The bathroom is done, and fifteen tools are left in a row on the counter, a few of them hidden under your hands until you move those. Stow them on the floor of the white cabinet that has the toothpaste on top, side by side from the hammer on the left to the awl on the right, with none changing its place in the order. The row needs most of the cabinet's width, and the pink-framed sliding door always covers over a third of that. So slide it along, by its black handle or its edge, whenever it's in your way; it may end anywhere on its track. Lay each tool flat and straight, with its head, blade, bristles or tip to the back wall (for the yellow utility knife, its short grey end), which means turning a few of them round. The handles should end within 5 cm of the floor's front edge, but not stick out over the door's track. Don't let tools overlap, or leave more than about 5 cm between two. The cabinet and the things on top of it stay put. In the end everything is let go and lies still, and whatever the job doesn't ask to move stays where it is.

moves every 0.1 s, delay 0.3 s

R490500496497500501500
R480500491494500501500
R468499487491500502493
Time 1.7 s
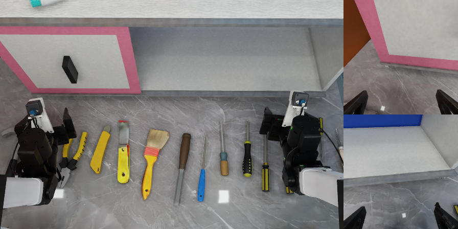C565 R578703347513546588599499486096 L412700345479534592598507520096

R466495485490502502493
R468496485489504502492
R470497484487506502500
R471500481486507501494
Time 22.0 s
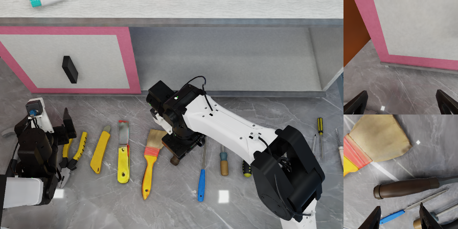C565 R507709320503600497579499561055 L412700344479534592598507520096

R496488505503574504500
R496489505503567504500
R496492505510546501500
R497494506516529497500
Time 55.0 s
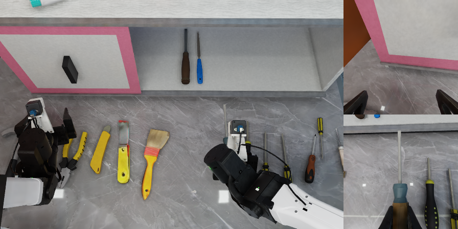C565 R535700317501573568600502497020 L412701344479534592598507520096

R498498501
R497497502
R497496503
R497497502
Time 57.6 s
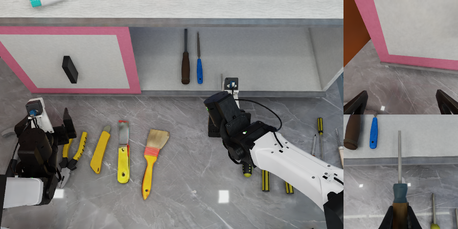C565 R534699343504576565600499495020 L412701344479534592598507520096

R491497543502498502490
R492497541
R493499538
R494502533
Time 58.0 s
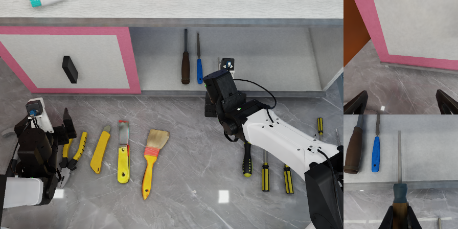C565 R532698359503575566600500495020 L412701344479534592598507520096

R494505529
R496506517
R496510513
R497512511
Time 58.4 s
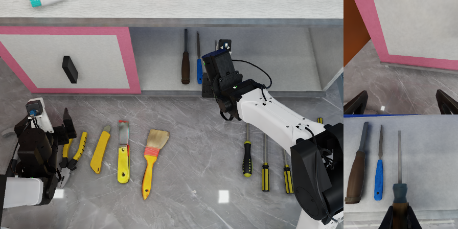C565 R531697370503574567600501495020 L412701344479534592598507520096

R496512511
R497513509
R497511507
R496509508
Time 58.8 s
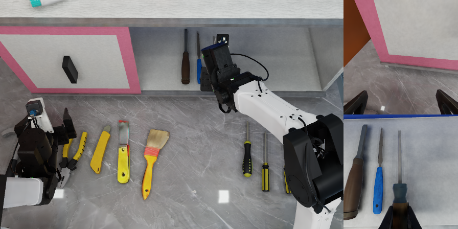C565 R531700375502575566600500496020 L412701344479534592598507520096

R495507509
R495506509
R495506508503499502490
R496506508503499502490
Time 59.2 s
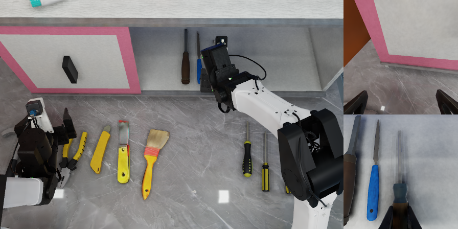C565 R531704376503576565600499496020 L412701344479534592598507520096

R496505507
R497505505
R497504504
R497503503
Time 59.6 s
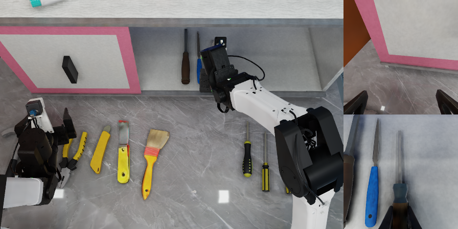C565 R531706377503576565600500496020 L412701344479534592598507520096

R497503503
R497503502
R498504502
R499503501
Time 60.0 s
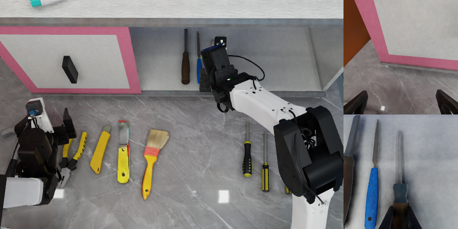C565 R530706378502575566600500496020 L412701344479534592598507520096

R499503499
R500502499
R501502498
R501503498
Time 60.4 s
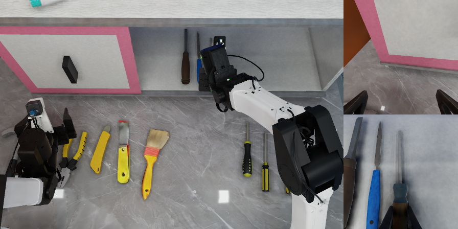C565 R530706379501574567600501497020 L412701344479534592598507520096

R501503498
R501502498
R501501499
R500501499
hold
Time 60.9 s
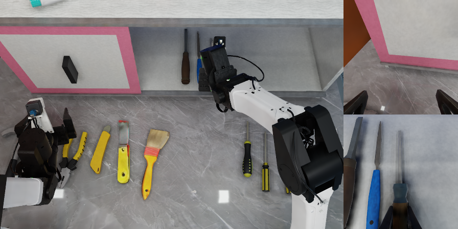C565 R530706379501574567600501497020 L412701344479534592598507520096

R500501499499500499514
R500501499499500499514
R500501499499500499512
hold
hold
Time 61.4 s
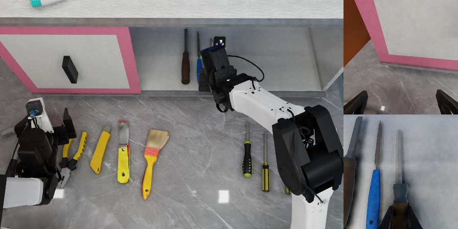C565 R530706379501574567600501497026 L412701344479534592598507520096

hold
R500489500502501501500
R499476501505501502500
R499459500509501504500
R498443498512500505500
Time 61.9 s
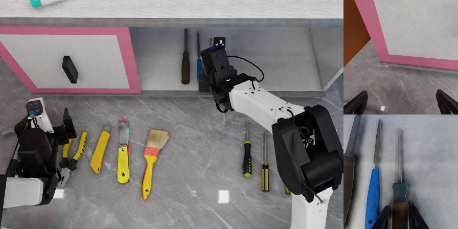C565 R530707378501575566600501497033 L412701344479534592598507520096

R499442484512501505500
R500450471510501504500
R500467473507501503500
R501482470505501503500
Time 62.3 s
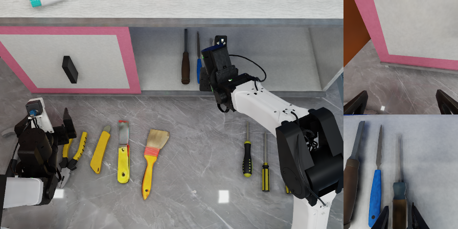C565 R530699377500572569600503497033 L412701344479534592598507520096

R505489468504502502500
R510493460503503502500
R510488461504504502500
R510486464505504503507
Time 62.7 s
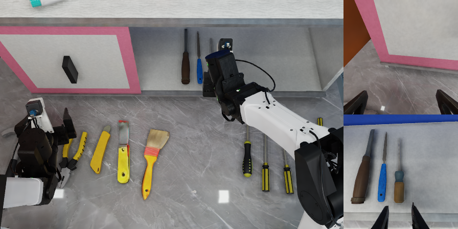C565 R531696368499571570600503498033 L412701344479534592598507520096

R511488465505504503507
R512493464505504503506
R512495463504504503500
R512495464504504502500
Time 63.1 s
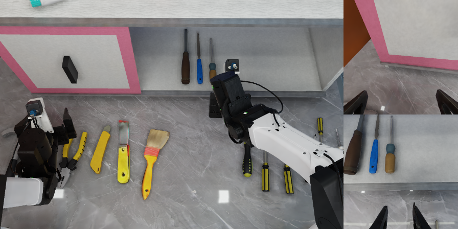C565 R536698352502574568600501496039 L412701344479534592598507520096

R512495464504504502500
R514497463504504502505
R515500462503504502505
R516501461502505501505
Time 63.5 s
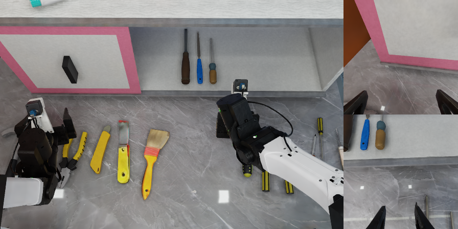C565 R540701341503574567600501495041 L412701344479534592598507520096

R515502461501505501500
R516504460501505501500
R518506459500505500500
R518510463500505500505
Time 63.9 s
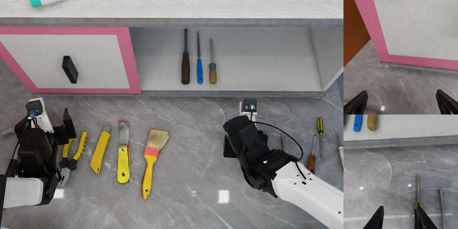C565 R544702328504574567600501493047 L412701344479534592598507520096

R516513467499505499505
R512510479500505499500
R510513485500504500500
R508513489502504500500
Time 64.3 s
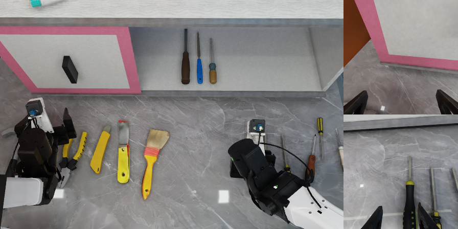C565 R548706315505575566600501491052 L412701344479534592598507520096

R506511491503503501500
R502508496504502502500
R500505501505502503500
R500505503505502503500
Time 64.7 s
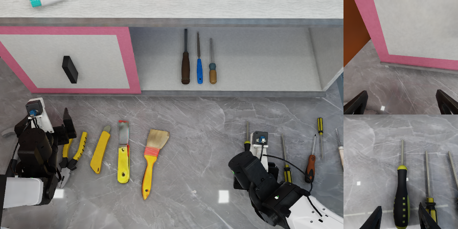C565 R551711310508577563599498490052 L412701344479534592598507520096

R500505502505502502500
R499504503505502502500
R499503503505502502500
R499504503504502502500
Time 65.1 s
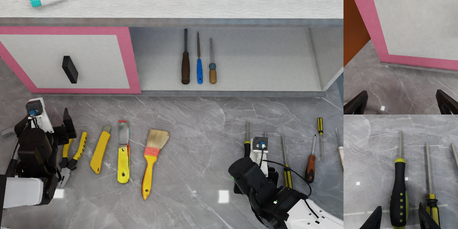C565 R551715309508577563599499489052 L412701344479534592598507520096

R499504503504502502500
R499501503504502502500
R500498503504502502500
R500496503505502502500
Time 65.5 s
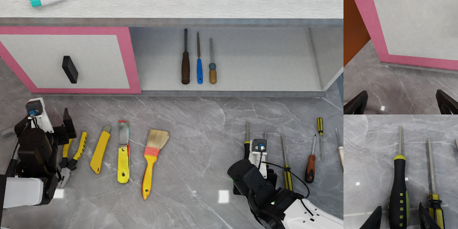C565 R551718309508577563599499489052 L412701344479534592598507520096

R500496502504501502500
R501497501504501501500
R501497501503501501500
R500496501503501501500
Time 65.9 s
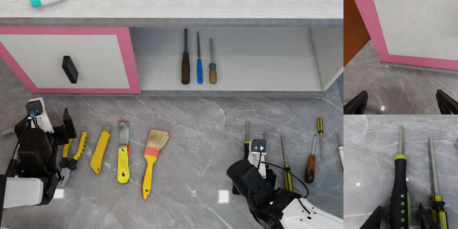C565 R551718309508577564599499489052 L412701344479534592598507520096

R499496502503501502500
R499497502
hold
hold
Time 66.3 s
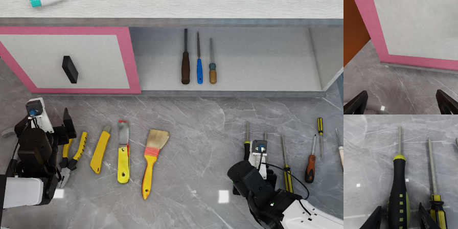C565 R551718309508576565599500488052 L412701344479534592598507520096

hold
R500500500500500500460
R500500500500500500460
R501500500499500499476
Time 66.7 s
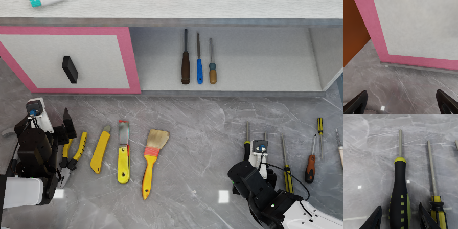C565 R551717309507575566599501488052 L412701344479534592598507520096

R501500499499500499483
R501500500499500499483
R500500500499500500483
R500492499
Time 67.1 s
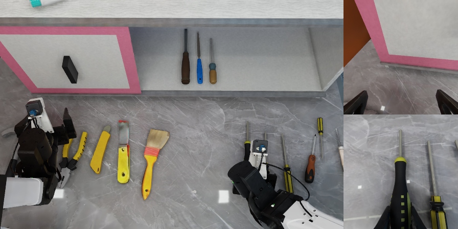C565 R551717309507574566599501488028 L412701344479534592598507520096

R500484499
R499473501
R498465505
R497463508
R499465509
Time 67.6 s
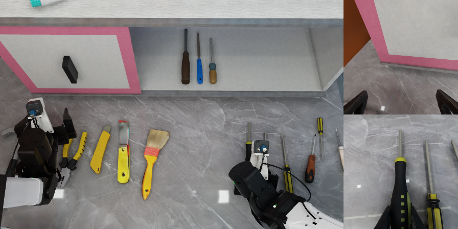C565 R552714309507575566599501488028 L412701344479534592598507520096

R500469512
R499471515
R497480510
R497491505498497499490
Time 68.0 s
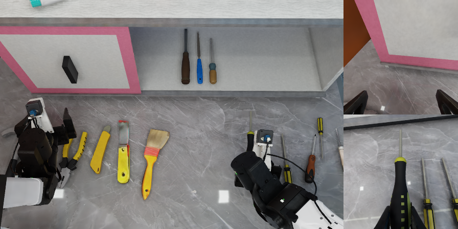C565 R551704312507573567599502487028 L412701344479534592598507520096

R497499500498497499490
R497500500
R496499501
R496499502
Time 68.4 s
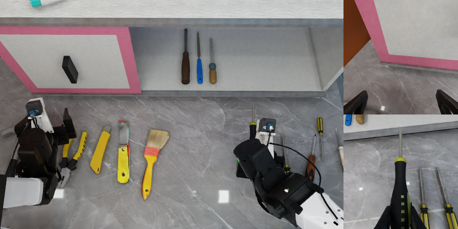C565 R551698315508574567599501486028 L412701344479534592598507520096

R496498502
R496497502
R497496503
R498497502
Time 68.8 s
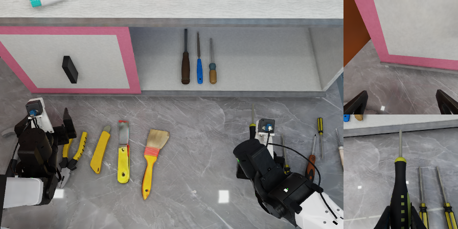C565 R551698315509575566599500487028 L412701344479534592598507520096

R499498501
hold
hold
R499499511
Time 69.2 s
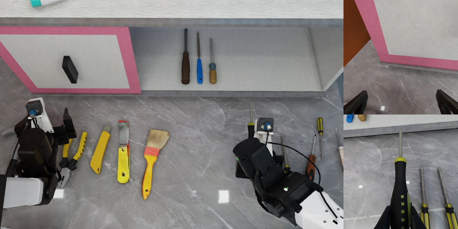C565 R550698315507575566599501488028 L412701344479534592598507520096

R497499522500499501490
R495499534
R491497541502497501490
R489495545503496502490
R488493547504495502490
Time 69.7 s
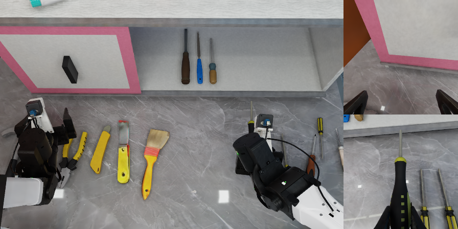C565 R551699319509576564599499487028 L412701344479534592598507520096

R488493547504495502490
R488494546504495502490
R488495546504495502490
R490495545503496502490
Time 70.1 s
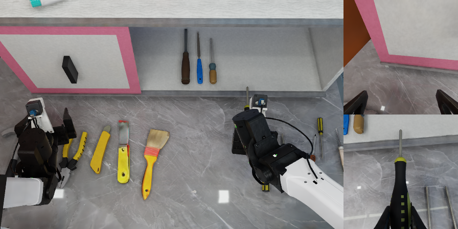C565 R549699331508577563599499489028 L412701344479534592598507520096

R490495545503496501490
R490495545503496501490
R490497544503496501490
R491498543502496501490
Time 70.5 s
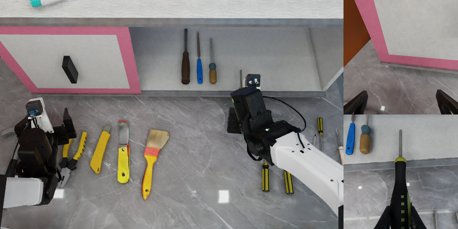C565 R547698345506576564600500491028 L412701344479534592598507520096

R492499542502496501490
R492499541502497501490
R493501537501497501490
R494503533500496501490
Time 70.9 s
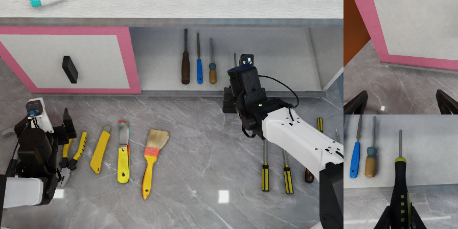C565 R544697359504576565600500494028 L412701344479534592598507520096

R496505520499497500490
R498510514
R498515511
R498515510
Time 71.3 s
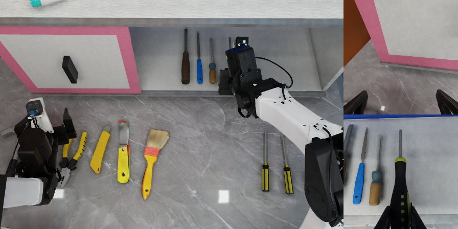C565 R542697372502574567600501496028 L412701344479534592598507520096

R499515509
R499513507
R499511508
R499509508
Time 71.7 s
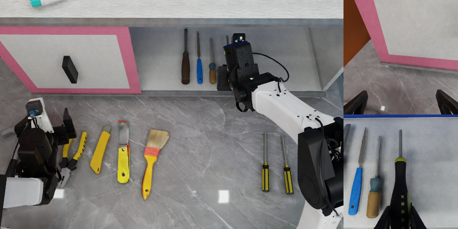C565 R541700375502575566600500497028 L412701344479534592598507520096

R499508508
R499508508503499502490
R499508508503499502490
R499508507
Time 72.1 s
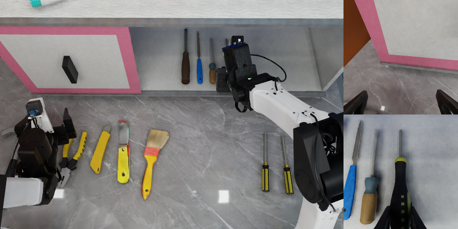C565 R542703376502576564600499498028 L412701344479534592598507520096

R499509504
R499508502
R499507501
R500507501
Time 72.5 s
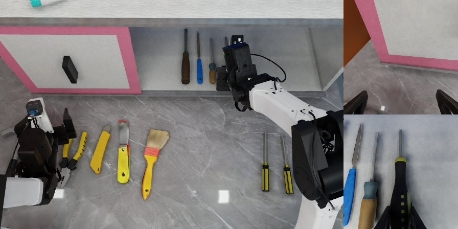C565 R541704377501575566600500498028 L412701344479534592598507520096

R500507500
R500507500
R501507498
R501506497
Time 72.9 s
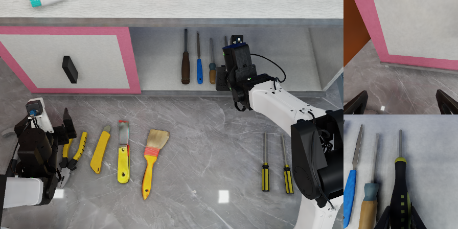C565 R541704378501575567600501498028 L412701344479534592598507520096

R501504498
hold
hold
hold
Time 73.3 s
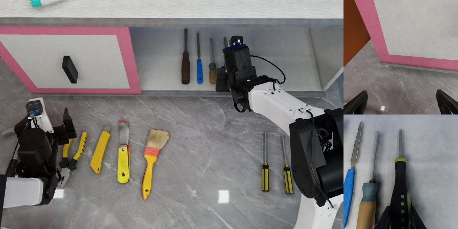C565 R541706378500575567600501499028 L412701344479534592598507520096

R500500499499501499514
R500500499499501500513
R500500499500500500510
hold
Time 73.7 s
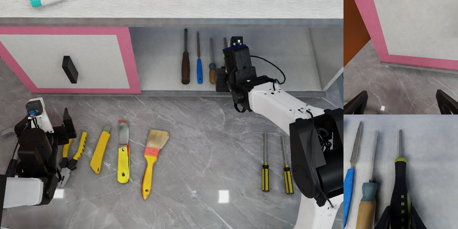C565 R541706378500575567600501499028 L412701344479534592598507520096

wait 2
R500489500502501500500
R500478501504501501500
R500462499508500502500
R499447496512500503500
R500447482511500503500
R500455469509501503500
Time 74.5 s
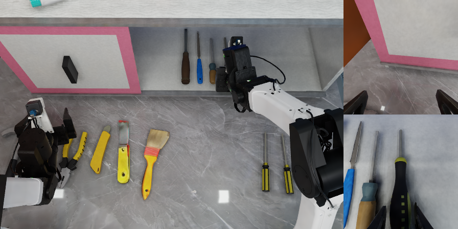C565 R541705378500574567600501499040 L412701344479534592598507520096

R501472474506501502500
R501486470503501501500
R503493468
R508496460501502500500
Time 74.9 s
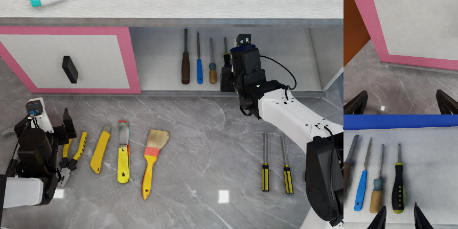C565 R543694372498569572600504498040 L412701344479534592598507520096

R509492460502503500500
R510490463503503501500
R511493463503504501500
R512497461502504501500
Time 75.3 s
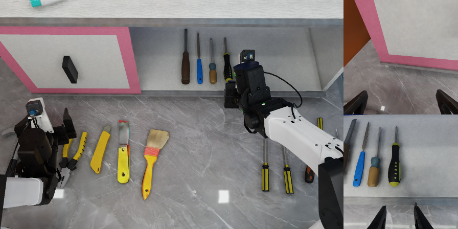C565 R545697360499572570600503498039 L412701344479534592598507520096

R511498462502503501500
R511499462502503500500
R512499462502503500500
R512501461502503500505
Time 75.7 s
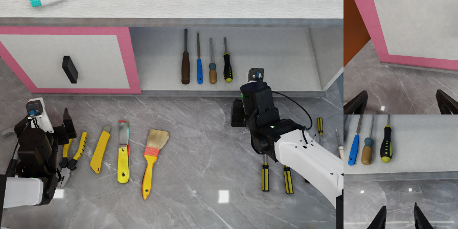C565 R549698347501572569600503495039 L412701344479534592598507520096

R513503460501503500505
R514505459500503499500
R515507458498504499500
R516508458498504499500
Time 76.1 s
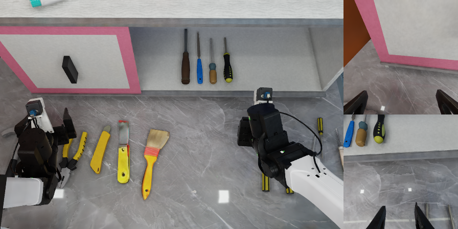C565 R553700335502572569600503494042 L412701344479534592598507520096

R516509457497504499500
R517511456497504498500
R516513456496504498500
R516517460496504497500
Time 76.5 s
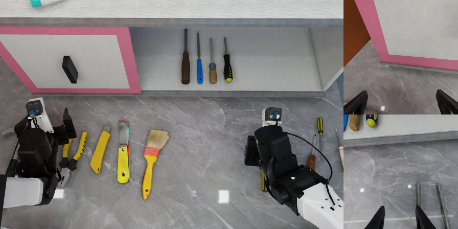C565 R557701323503572569600504492044 L412701344479534592598507520096

R516521463495504497500
R513517474495503497500
R511519481496503498500
R508518486498502498500
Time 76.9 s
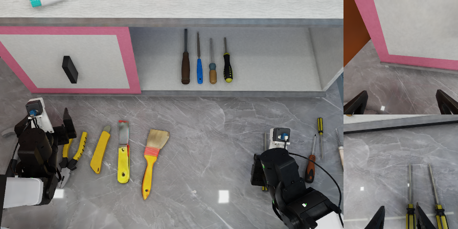C565 R560704311504572569599504490044 L412701344479534592598507520096

R507517488
R504513493
R501508499503501500500
R501508500503501500500
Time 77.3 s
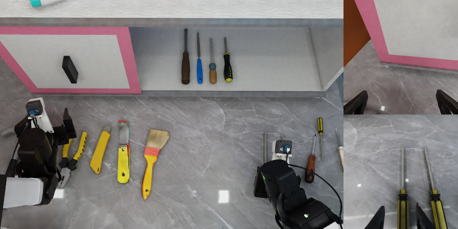C565 R563711305507576565599501488044 L412701344479534592598507520096

R500505501503501500500
R500504502504501500500
R500505502503501500500
R500507502503501500500
